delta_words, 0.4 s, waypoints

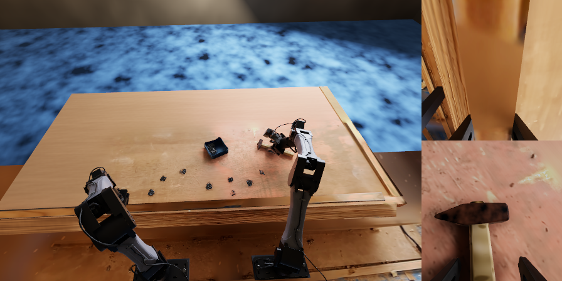R 330 869 652, -50 77 41, 49 -14 86, 62. L -402 867 298, 0 100 -1, -4 1 100, 39. Camera 888, -1 78 62, 100 1 0

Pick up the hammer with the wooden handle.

R left 3 up 4 near 6 tipnear 2 ccw 1 close 53 L right 0 close 13
